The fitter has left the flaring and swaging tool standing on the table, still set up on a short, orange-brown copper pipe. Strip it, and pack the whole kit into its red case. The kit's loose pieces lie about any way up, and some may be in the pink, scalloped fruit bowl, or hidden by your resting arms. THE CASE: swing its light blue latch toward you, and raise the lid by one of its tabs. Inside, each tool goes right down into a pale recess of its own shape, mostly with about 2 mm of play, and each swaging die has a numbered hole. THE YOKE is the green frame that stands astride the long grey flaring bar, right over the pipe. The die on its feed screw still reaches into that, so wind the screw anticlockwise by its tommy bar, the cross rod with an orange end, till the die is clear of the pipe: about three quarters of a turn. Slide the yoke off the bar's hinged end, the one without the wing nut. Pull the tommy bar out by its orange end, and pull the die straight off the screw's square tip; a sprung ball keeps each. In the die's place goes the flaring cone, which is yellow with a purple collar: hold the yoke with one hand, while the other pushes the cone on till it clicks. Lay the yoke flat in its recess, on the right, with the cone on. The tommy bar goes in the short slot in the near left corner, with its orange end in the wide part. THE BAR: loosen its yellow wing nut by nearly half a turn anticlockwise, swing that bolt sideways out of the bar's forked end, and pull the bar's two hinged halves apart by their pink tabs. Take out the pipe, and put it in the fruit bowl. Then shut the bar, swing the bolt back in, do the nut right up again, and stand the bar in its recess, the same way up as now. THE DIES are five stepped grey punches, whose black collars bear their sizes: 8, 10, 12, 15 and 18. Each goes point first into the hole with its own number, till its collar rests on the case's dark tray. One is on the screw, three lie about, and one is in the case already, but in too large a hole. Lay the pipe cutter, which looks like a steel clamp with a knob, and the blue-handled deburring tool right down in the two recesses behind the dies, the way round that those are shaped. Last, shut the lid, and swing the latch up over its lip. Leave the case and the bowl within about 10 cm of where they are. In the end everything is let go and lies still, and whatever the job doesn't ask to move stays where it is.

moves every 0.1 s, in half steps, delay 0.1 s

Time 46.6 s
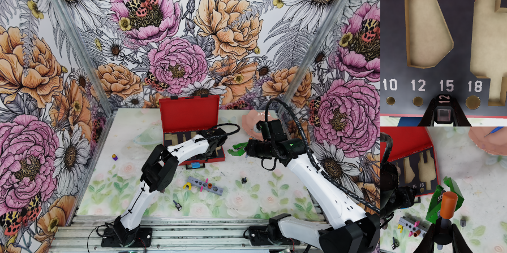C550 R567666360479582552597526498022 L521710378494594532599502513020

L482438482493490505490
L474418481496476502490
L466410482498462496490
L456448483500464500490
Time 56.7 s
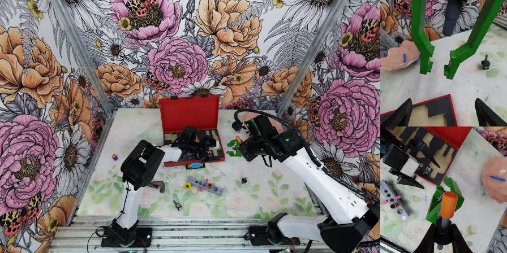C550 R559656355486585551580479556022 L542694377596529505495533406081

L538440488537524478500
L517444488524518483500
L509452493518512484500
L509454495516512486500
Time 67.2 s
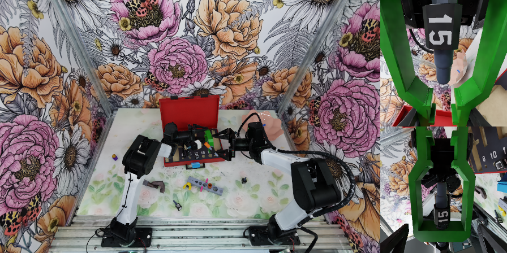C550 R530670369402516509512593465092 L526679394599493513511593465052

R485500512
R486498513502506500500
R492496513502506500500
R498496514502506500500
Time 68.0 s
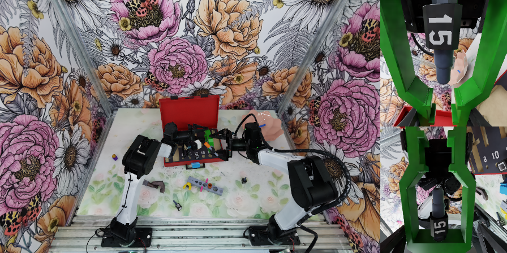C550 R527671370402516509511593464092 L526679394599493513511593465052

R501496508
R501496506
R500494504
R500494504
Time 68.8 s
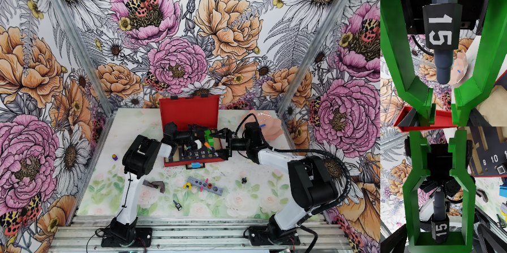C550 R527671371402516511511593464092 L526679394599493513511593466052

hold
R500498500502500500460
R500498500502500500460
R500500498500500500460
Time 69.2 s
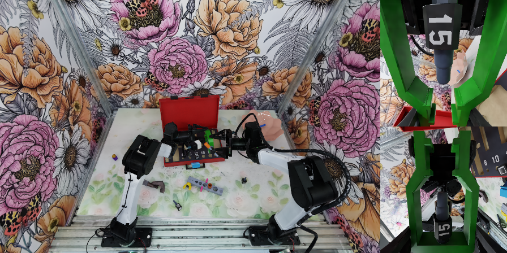C550 R527671371402516511511593465076 L526679394599493513511593466052

R500500498500500500460
R500500500500500500460
hold
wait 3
L500500502500500500518
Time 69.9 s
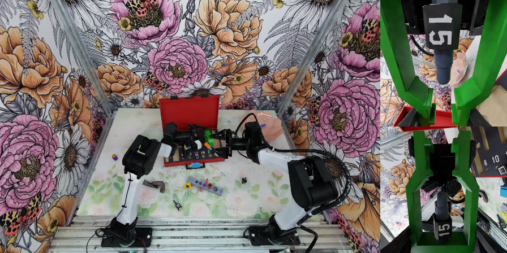C550 R527671371402516511511593465076 L526679394599493513511593466052

L500500502500500500518
L500498500500500500516
R500494498 L500506502
R500494498 L500506502
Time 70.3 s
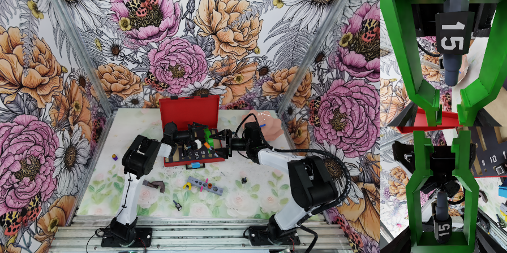C550 R527671371402517512512592464076 L526678393599492513512593465068

R500494498 L500506502
R498496498 L500506500
R500494498 L500504498502502500500
R500496498 L489504495
R500496498 L475502491504504500500
R502506502498502498490 L451506486
R504516504494506495490 L431510484
R524534517486522480490 L415516490498500502500
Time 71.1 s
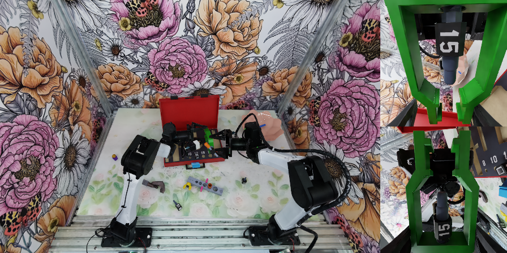C550 R527671371402517512512593464076 L523678392599492511511594467068

R545548529480540467490 L412518494496498502500
R580550541476558447490 L442520499496496504500
R607536548481570433490 L471524505496494504500
R626520557485572418490 L520524504503486508500
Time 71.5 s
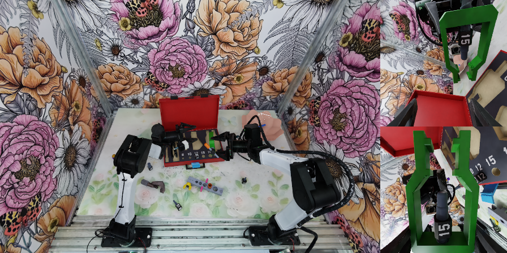C550 R533679374410534525519585452076 L511679394598492516513594468068

R632514559489570406490 L552528504512478515500
R635514556486564396490 L600526485522476521500
R644522545480560389490 L634526473529476525500
R623520550481548397490 L627528482524482523468
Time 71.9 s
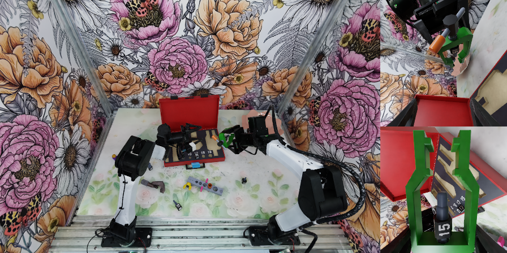C550 R549678385444567549534573440076 L521678392598495521510597478068

R600522556481538405490 L603532500516484518468
R573526532482524431490 L550528522509486513483
R556518506487516454490 L510532533501486508500
R544510487491510471490 L493550523495490509500
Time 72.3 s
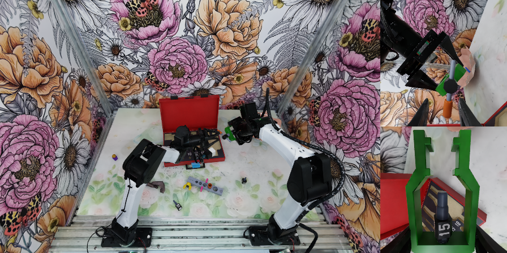C550 R558680395480584551548554430076 L539675387597496523506599491037

R531500489494508481490 L494554515491494509500
R523494495498506486490 L494552513491496509500
R518492498499506488490 L495550511491496507500
R514492500501504492490 L495544509491498507500
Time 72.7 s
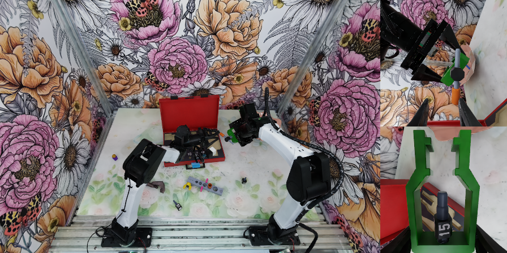C550 R562681393487587548550548427076 L539677389597498526504600491037

R510494501501502494490 L497532506494498503500
R506496501 L498514502
R502496500
hold
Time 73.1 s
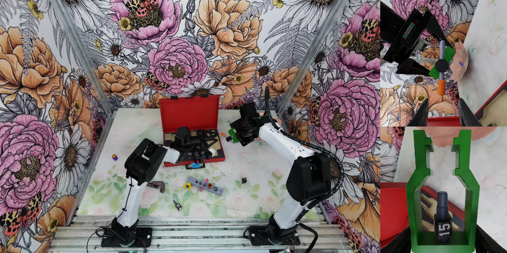C550 R563680393491587548550546427076 L538682390596502527502599488037

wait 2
L514496504500500500500
L523496509500500502500
L531496512
L531498514
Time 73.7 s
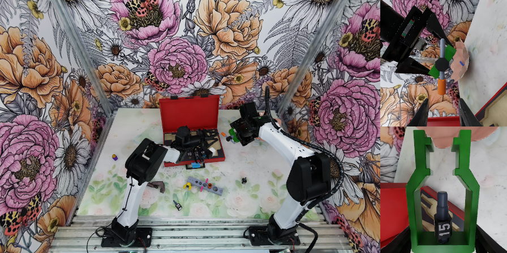C550 R563680393491587548550546427076 L539681391596501528502599488037

L532502506500500504500
L528504501497502506500
L526504503497502506500
L526502505
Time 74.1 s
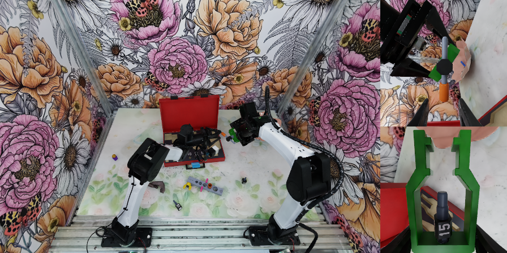C550 R563680393491587548550546427076 L542681393596502528502599488037

L526502505
L522504500
L517504496
L513502495
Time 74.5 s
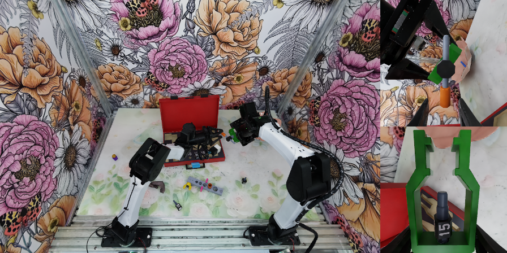C550 R563680393491587548550546427076 L544681395596503528501599488037

L511502495
L511500495
L511500495
L510500497
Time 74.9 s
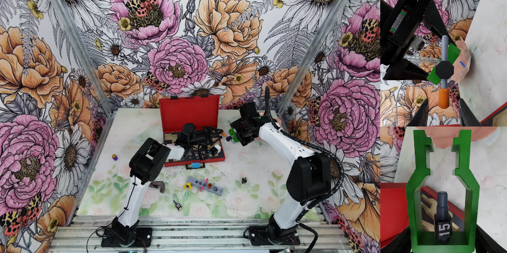C550 R563680393491587548550546427076 L545681394596504528500599487037

L506500499
hold
hold
hold
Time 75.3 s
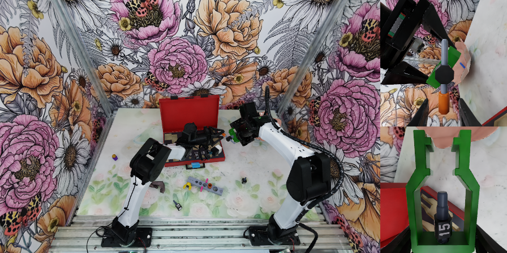C550 R563680393491587548550546427076 L546681394596504528500599487037

L500500500500498500463
L500500500500500500463
L500500500500500500486
L500500500500500500488
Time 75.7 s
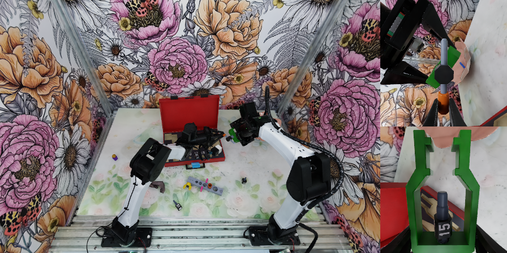C550 R563680393491587548550546427076 L546681394596504528500599487013

L500500500500500500488
L500500500500500500488
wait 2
R502504498498500500490 L488498515502494502490
R505506494496500498490 L479496528504490504490
R507508491494500497490 L469494543506486505490
R510512487492500497490 L464492554505482507490
R510514481490500497490 L452490565505476507490
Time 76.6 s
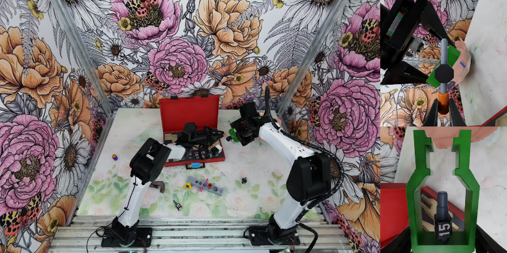C550 R563680393491587549550546427076 L546681395596504528499599489013

R513518473487498494490 L443490576505472507490
R514522469483498494490 L446492570504472504490
R514522467483498494490 L444500570500476504490
R512522467483498494490 L440504572498480502490
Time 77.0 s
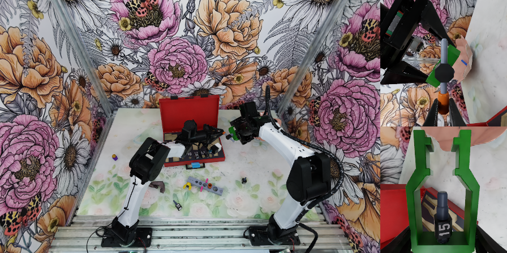C550 R563679395491585551550549428076 L544680397596505529497600492013

R507518473486498496490 L442508570498486500490
R507516477488500497490 L451510563496492498490
R504514478488498497490 L453512555496496498490
R504514478488498497490 L465510540494496497490
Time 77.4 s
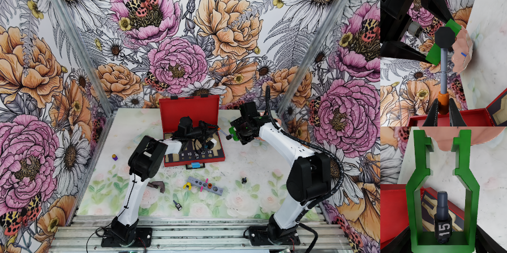C550 R563679394491586551550548428076 L538681405595505532497600491013

R502512484492498499490 L477508522494502497490
R501506492 L489504509494508495490
R500504496498500500490 L491500505494510495490
R500504498 L491502505494512495490
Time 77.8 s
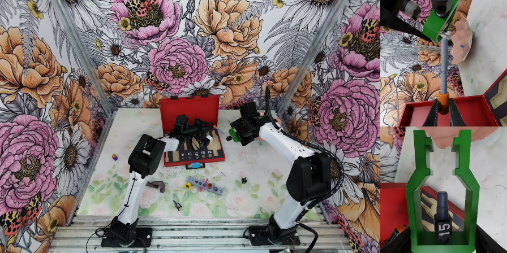C550 R563680393490587549550546427076 L534683410594506533498599490013

R500502500 L485502508494512495490
L485500508496508496490
L490498503496506498490
L494496497496506498490
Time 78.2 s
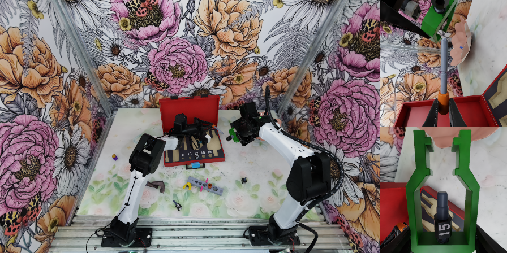C550 R563680393490587549550546427076 L533684412595505530499599489013

L496494496498506498490
L496494498
L496496498
L496496500
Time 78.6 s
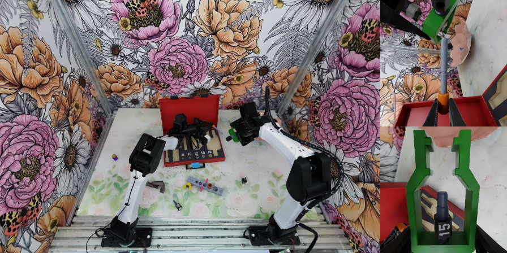C550 R563680393490587548550546427076 L533684411596504529499599488013

L496498502
hold
hold
hold
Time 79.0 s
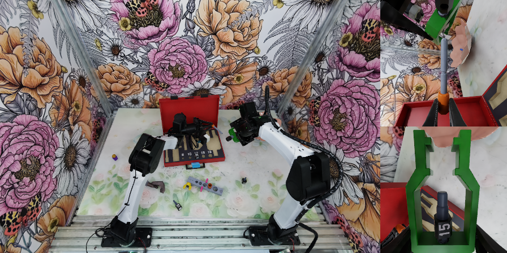C550 R563680393490587548550546427076 L533683411596504528499599488013

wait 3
L484506500488494501490
L466512498478488500490
L443522484446476500490
L427520468422464499490
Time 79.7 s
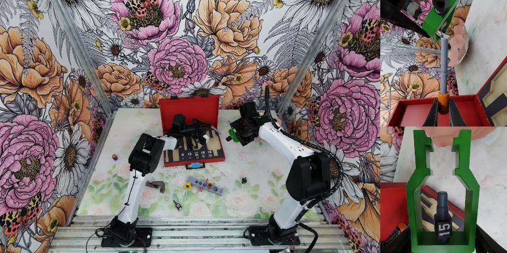C550 R563680393490587548550546427076 L531688411595507529499598479013

L424494459410454496490
L426474457408446494490
L426480457406440493490
L421504455400436495490
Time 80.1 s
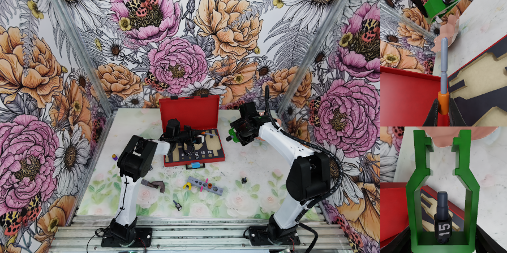C550 R563680393490587548550546427076 L519692404588524542508579439013

L415522452398430496490
L411532448400426499490
L408532441403422499490
L407530437407418502490
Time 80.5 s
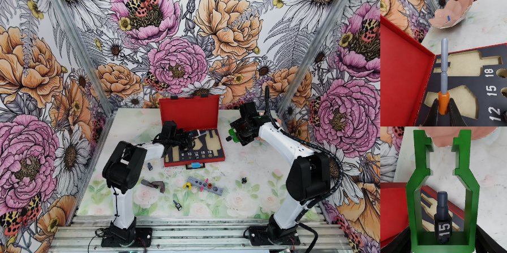C550 R563680393490587548550546427076 L508694397573545551533542416013

L403528433411414502490
L401528430415410504490
L398530424422406509490
L396530420426402512490
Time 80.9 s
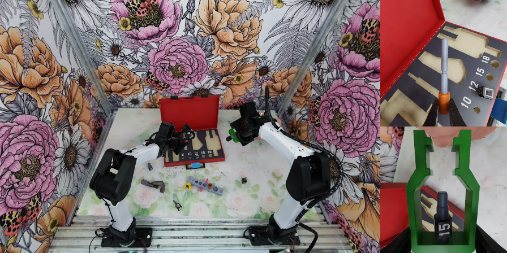C550 R563680393491587548550546427076 L495697389551568553567507426013

L394524422436398515490
L396514422444396518490
L405500437458398519490
L411490448470400519490
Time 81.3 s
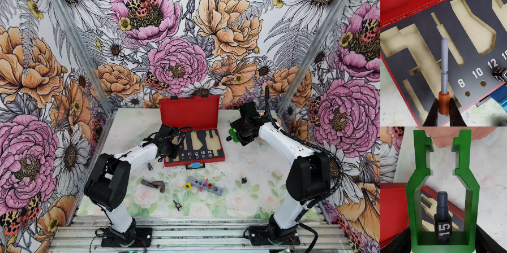C550 R563680393491587548550546427076 L482702379522587544594493466013

L433506454480420518490
L449526454486438519490
L468528464492462515490
L477528471494478513490
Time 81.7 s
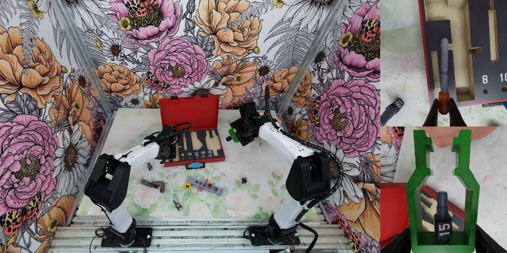C550 R563680393491587548550546427076 L474703374502592538600497504013

L480524478495488511490
L482516482497494512490
L484510484497498510490
L486508484497500510490
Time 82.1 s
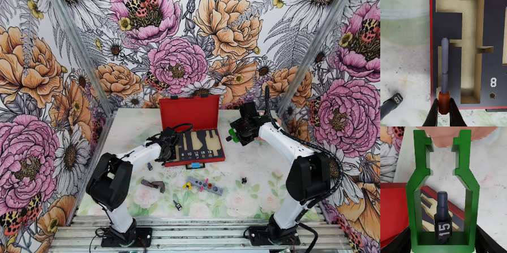C550 R563680393491587548550546427076 L473706373498593537599498511013

L486508482497500510490
L486508482497500510490
L488506485497500510490
L491502489499502506490
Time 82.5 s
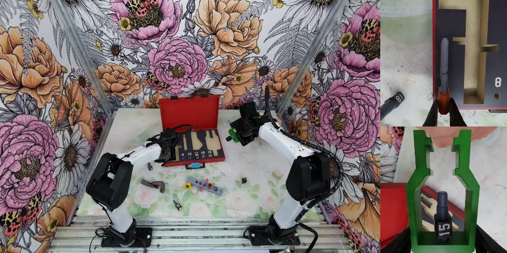C550 R563680393491587548550546427076 L472707372495593536599500512013

L496498496
L498496498
L502492502
L502492502
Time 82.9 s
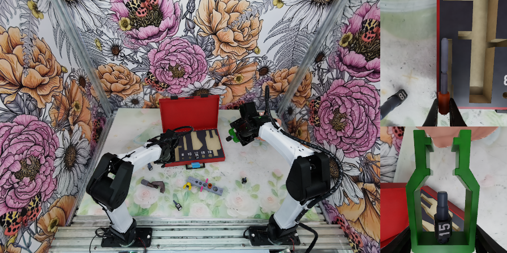C550 R563680393491587548550546427076 L471708371493593535599503512013

L502492502
L502492502
L502492502
L502496502
hold
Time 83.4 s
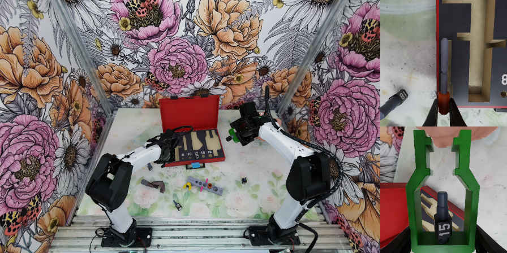C550 R563680393491587548550546427076 L471707371493593536599503511013

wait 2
L504504500
L506508503
L510512503502498498490
L510516503
L508516501
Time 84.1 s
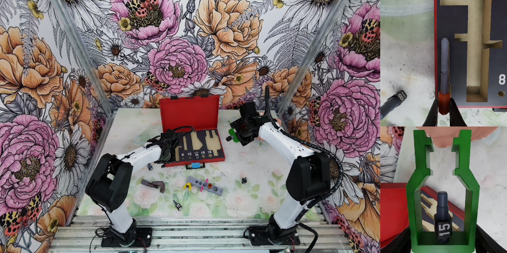C550 R563680393491587548550546427076 L472707371494593537599502510013

L504514502
L500512502
L498512502
L498514500
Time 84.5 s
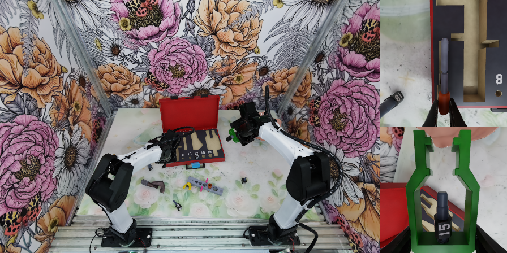C550 R563680393491587548550546427076 L473707371495592538599501510013

L498514500
L498512500
L498512500
L498510500
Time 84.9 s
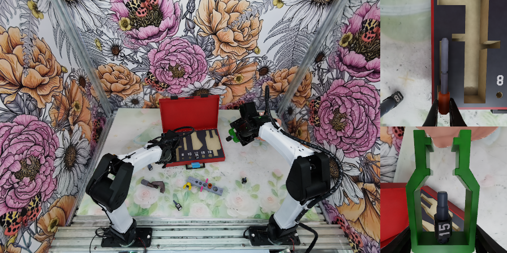C550 R563680393491587548550546427076 L473708371495592538599501511013

L500506500
hold
hold
hold
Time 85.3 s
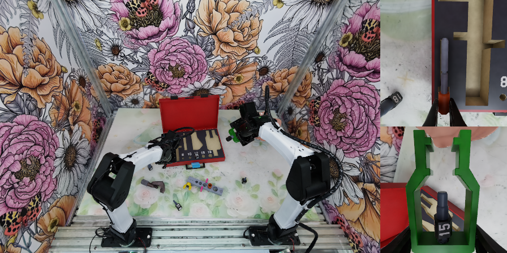C550 R563680393491587548550546427076 L473709371494593537599502512013

hold
L500502500
L500504500
L500506500
L500506500
L500508500
L500508500
L500508500
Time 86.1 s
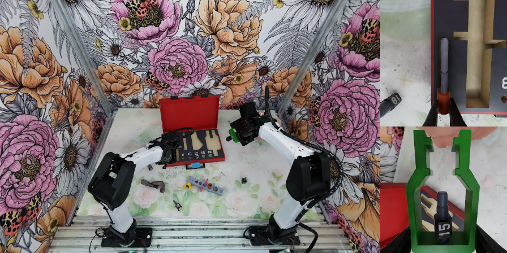C550 R563680393491587548550546427076 L473710372494593537599502512013

L498508498
L498504498
hold
hold
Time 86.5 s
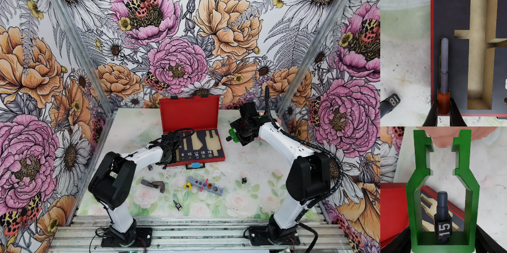C550 R563680393491587548550546427076 L473711371494593537599502512013

hold
L500500500500500500514
L500500500500500500512
L500500500500500500509
hold
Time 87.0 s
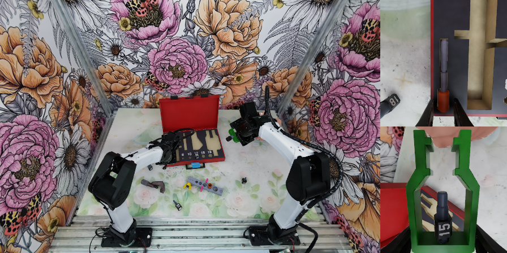C550 R563680393491587548550546427076 L473711371494593537599502512024

hold
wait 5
R477496475489488523490 L502482500502502502500
R454492448477474546490 L502462500502504502500
R448478424468466569490 L531424508521522496500
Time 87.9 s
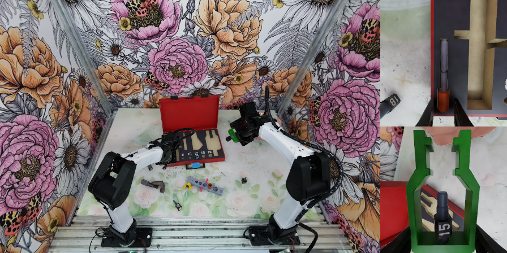C550 R561680392486588546550546427076 L473711371493593537599502512024

R450460406462460584490 L562386517537540490500
R455442396461460592490 L593374515556562486511
R449428385463456598490 L608388506564576485511
R442422377462454602490 L613414495564584487507
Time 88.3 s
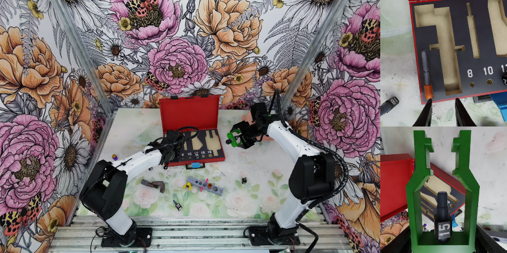C550 R559679384452583527542549424076 L481698372505585552600499492031

R442420371460454606490 L619422497566588485500
R447434385461460598490 L627410500570592482500
R454450406459466592490 L631396499577594479500
R465466436468478569490 L633388495579596479500
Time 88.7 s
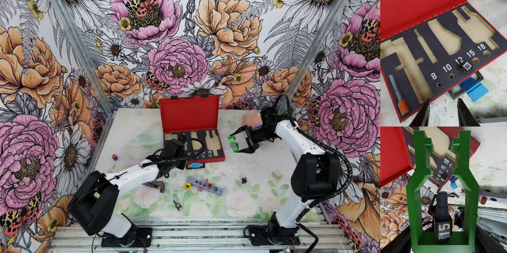C550 R554672371420560504536553423076 L496694368533570563588502453034

R475466457478488552490 L632386489581598477500
R481454470488498537490 L629390484581598477500
R485452474488500531490 L625400478579598479500
R488458479487502527490 L620416471574598482500
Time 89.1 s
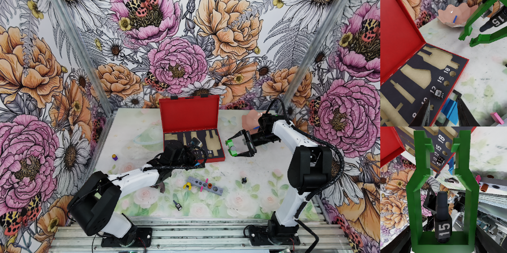C550 R552673367413548493535553423076 L513684368565546560561516422034

R490462479487504527490 L616418469574598482500
R490464483487504523490 L617408481573590480500
R490470485490504521490 L616400493571582478500
R491476487490502515490 L603416496559562480500
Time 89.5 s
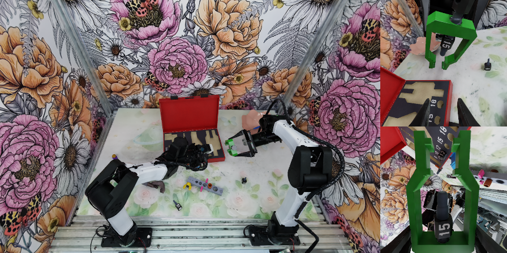C550 R551670366410543492532553422076 L529680366588531537525537410034

R493484491493502511490 L591436492544546483500
R497490494495502507490 L560456485528530487500
R498496496 L536466484519520490500
L515466490513514491500
